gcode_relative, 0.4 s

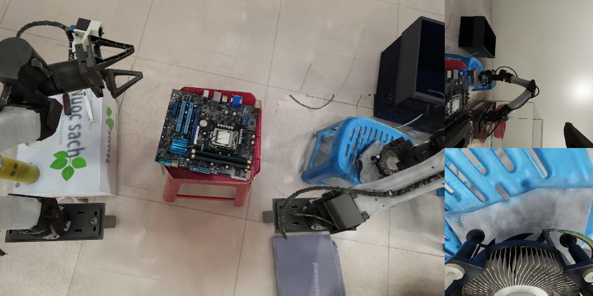R 154 -644 325, -1 1 -100, -91 -42 1, 88. L 298 113 671, 25 -97 -1, 2 0 100, 93. Camera -6 -1 1219, 23 -10 -97, -3 -99 10

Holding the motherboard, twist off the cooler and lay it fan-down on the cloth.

T1 G91 G1 X-0.8 Y0.7 Z-7.2 A0.0 B0.0 C0.0 S71.7
